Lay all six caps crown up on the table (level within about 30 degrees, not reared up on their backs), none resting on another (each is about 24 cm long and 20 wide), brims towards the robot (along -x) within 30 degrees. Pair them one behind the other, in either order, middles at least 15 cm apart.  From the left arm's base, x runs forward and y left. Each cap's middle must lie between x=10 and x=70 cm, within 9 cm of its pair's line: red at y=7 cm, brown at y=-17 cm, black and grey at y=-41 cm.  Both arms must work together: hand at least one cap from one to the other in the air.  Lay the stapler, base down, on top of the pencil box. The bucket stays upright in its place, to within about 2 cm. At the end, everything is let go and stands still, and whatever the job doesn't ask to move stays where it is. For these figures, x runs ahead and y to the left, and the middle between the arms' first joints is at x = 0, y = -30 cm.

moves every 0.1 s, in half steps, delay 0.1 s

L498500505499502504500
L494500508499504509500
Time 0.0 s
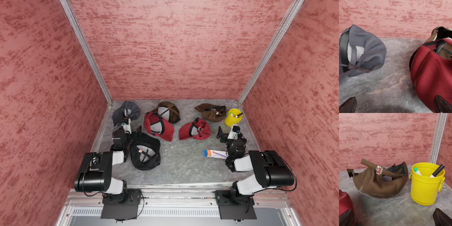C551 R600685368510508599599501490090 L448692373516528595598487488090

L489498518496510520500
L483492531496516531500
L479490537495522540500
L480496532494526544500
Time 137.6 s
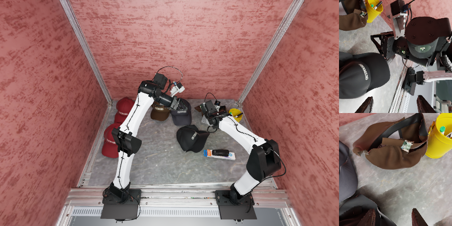C551 R574678378528576559591498460040 L527640366586550493535431437050

R530508532496552531500
R531510529494550532500
R533512527494550532500
R534512524494550532500
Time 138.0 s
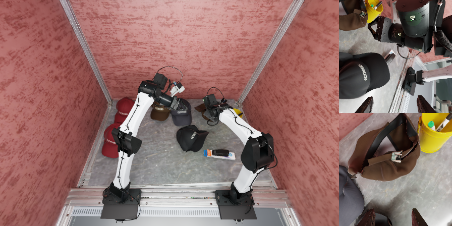C551 R580678386530580551576513436040 L527640366586550493535431437050

R533514522494550532500
R531514521494550532500
R532516519494552532500
R533518516492552532500
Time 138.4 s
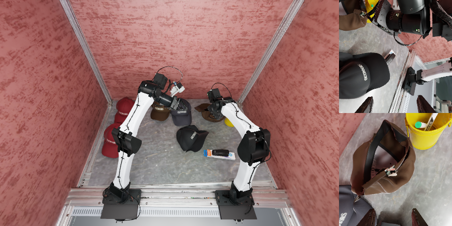C551 R585677391529584545555524420040 L527640366586550493535431437050

R534522514492552532500
R536524513492550532500
R532526508491546529500
R522526503491536524500
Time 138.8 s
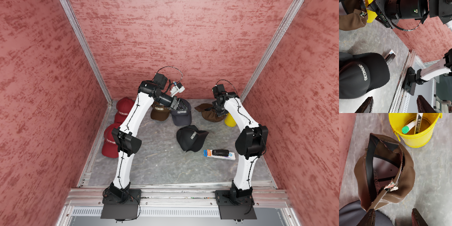C551 R591678396526588539530531410040 L527640366586550493535431437050

R517528500491528518500
R513528500491524516500
R513526502492520513500
R514526504491518511500
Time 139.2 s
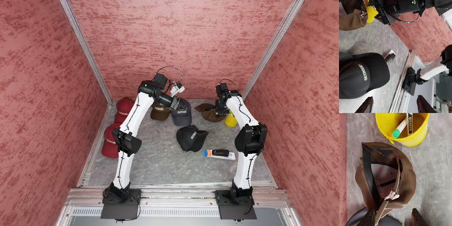C551 R594680397523590536514533407040 L527640366586550493535431437050

R511524501493514509500
R509524501492512507500
R508528499494510506500
R509528501493508505500
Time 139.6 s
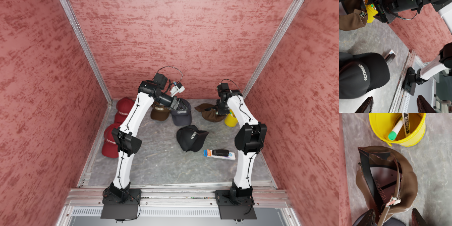C551 R596681398522591534508533406040 L527640366586550493535431437050

R506524500492506503500
R506526498492504503500
R503524497492504501500
R503522497492504501500
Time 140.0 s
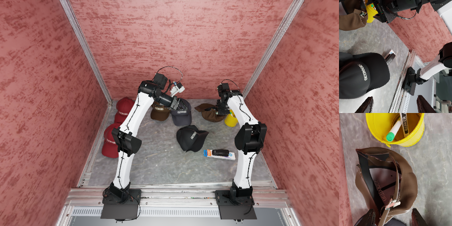C551 R596682398521592534506533406040 L527640366586550493535431437050

R503522497492504501500
R503522497492502501500
R504516499494502500500
R504506499
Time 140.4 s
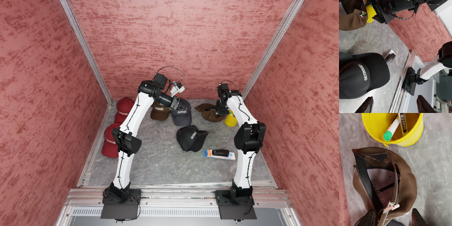C551 R596684398521592532505531405040 L527640366586550493535431437050

hold
R501496497
hold
hold
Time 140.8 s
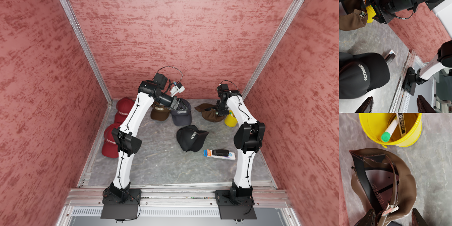C551 R597684398521593531504531405040 L527640366586550493535431437050

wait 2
R504506505 L490502497
R510514509497500499500 L483502493
R517534518 L461496486497502499500
R521552523495502498500 L443476477503504497500
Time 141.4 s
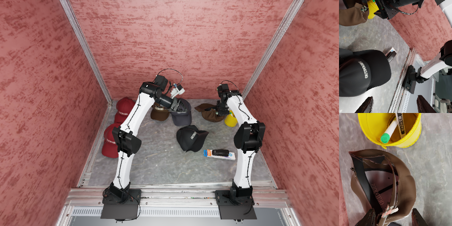C551 R597685399522593530503530405040 L526644365585552490536430439050

R519560523 L431462473506500494500
R517560524 L431462467504500494500
R512544521 L444464466502500493500
R508536516 L459466472504500492500
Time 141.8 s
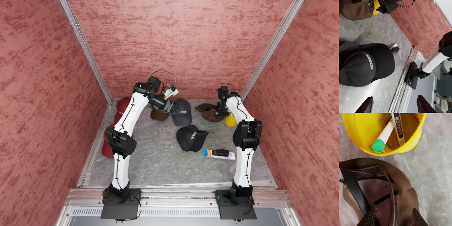C551 R600693401522594527502527404040 L517643364584553492538431438050

R504528511499496498492 L464476474500498494500
R501524508499496498492 L469478477500498494500
R501522504497496499488 L474472481502498493500
R501520504497496499493 L480470484503498490500
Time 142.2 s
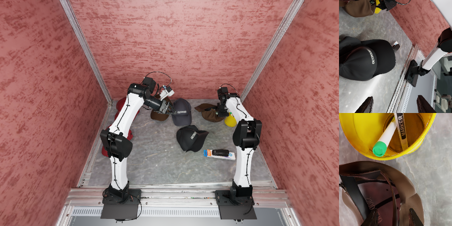C551 R601695402523593528502528404033 L512643362584554493539431439050

R501520502497496499489 L487472486501500491500
R501520502497496499492 L491472486501500491500
R501520502497498499478 L494472489502500493500
R503520501497498499482 L494472489502500493500
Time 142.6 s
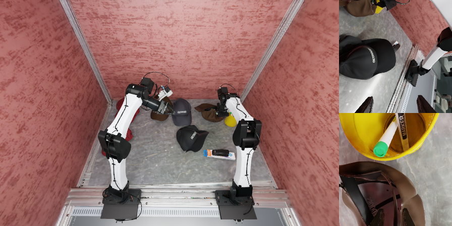C551 R601695403522593528502528404013 L511643361584553494539431439050

R499510498497498499492 L494472489502500493500
R499500496497498499492 L494472489502500493500
R494476487497498499492 L494474489502500493500
R486452479 L497478491
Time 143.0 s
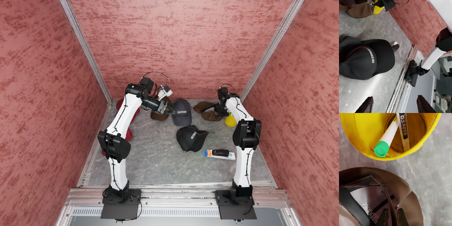C551 R601696403522593528503528404008 L510642361585552494538431439050

R483426470502498499492 L499488492
R480402467509500501492 L501498497
R481382464520498504492
R482360466532498508492 L501504502
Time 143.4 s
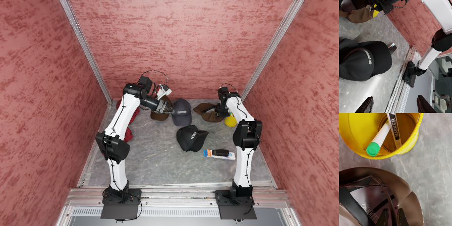C551 R601692399522594524503524403008 L510639360586550495537431438050

R489362481544496512492 L501504502
R496376499554496515492 L501504502
R498400520560492515492 L501504502
R504412535565488516492 L501504502
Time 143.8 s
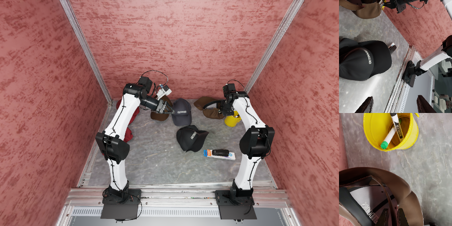C551 R599678394518591536503536407008 L510639359586550494537430438050

R498418543567482515493 L501504502
R487414547570478514493 L501504502
R473416543572470513492 L501504502
R462418536572466511493 L501504502
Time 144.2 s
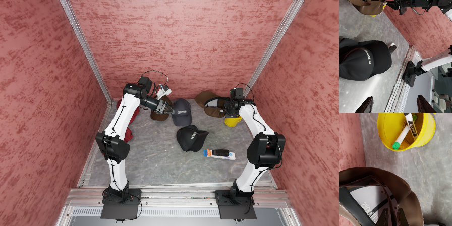C551 R601676394508582556504556417008 L510639359586550494537430438050

R451424530571462509493 L501504502
R443426524571458509493 L501504502
R438424515571456509493 L501504502
R436420510572454507493 L501504502
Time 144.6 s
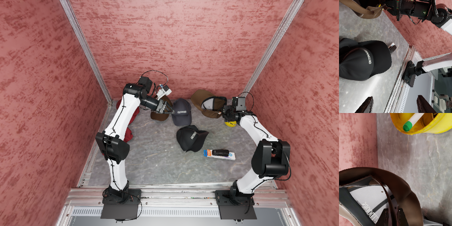C551 R596678393493570571511572431008 L510639359586550494537430439050

R433412502574454506493 L501504502
R433404496576454505493 L501504502
R434398487577456503493 L501504502
R434392481577456503493 L501504502
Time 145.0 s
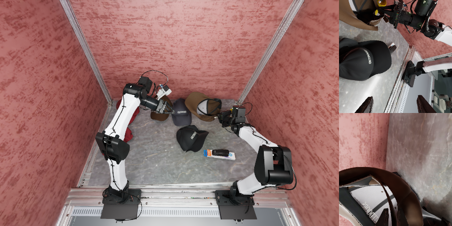C551 R588681390476554580518584449008 L510639359586550494537430439050

R436388469579456502493 L501504502
R436384461578456500493 L501504502
R440384455578458498493
R447384457573464498493
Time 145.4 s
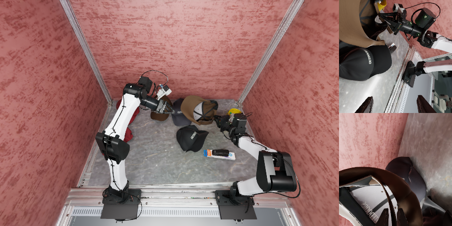C551 R580679384460535584523593472008 L510639360586550495537430439050

R454390459567468498493
R467400471554476498493
R471408472550480498493
R476416472546484497493
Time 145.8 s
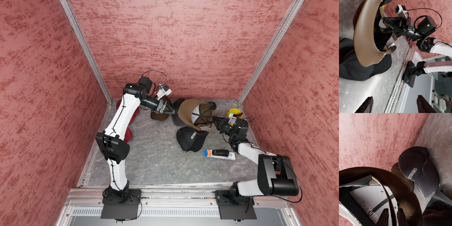C551 R576674379450521584524597491008 L510639360586550495537430439050

R479424469541484496493
R479428471539486497493
R481428475537488498493
R483432474535488496493
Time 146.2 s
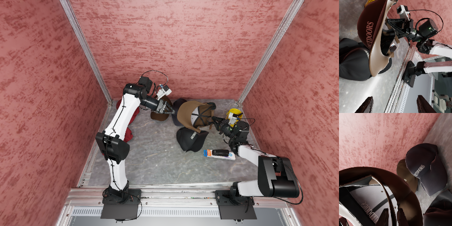C551 R574671376445513582525597502008 L510639360586550495537430439050

R483434474535488496493
R484434472535488496493
R486440477531490498493
R490442482529492498493
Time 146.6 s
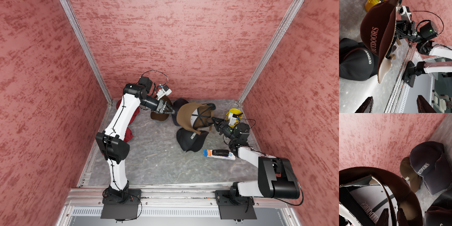C551 R572670374442509581525596508008 L510639360586550495537430439050

R491442486527494499493
R494446487525496498493
R494450487523496498493
R494450489521496499493
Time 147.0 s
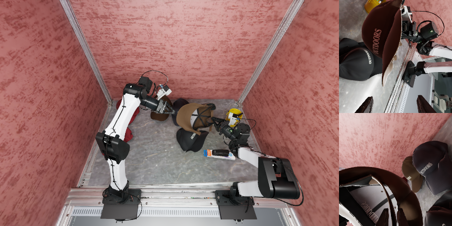C551 R572668374441507581525596511008 L510639360586550494537430439050

R494454489519496500493
R495468493515498499493
R497482497508500499493
R500496500
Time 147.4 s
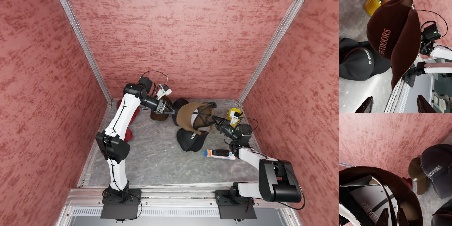C551 R571663373440500580525595519008 L510639360586550494537430439050

hold
hold
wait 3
R500502500 L501502497503500501500
R503500501 L502506495506500500500
